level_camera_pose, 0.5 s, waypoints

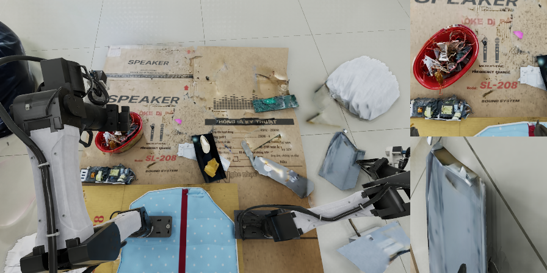R 616 807 232, -34 73 59, 66 63 -41, 15. L -265 512 274, 0 91 41, 100 0 1, 92. Camera 834, -1 92 40, 100 1 0
R654702308466573559566563459015 L434628319500591541600500501092

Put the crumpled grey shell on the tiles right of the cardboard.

R660681307474575561572557461015
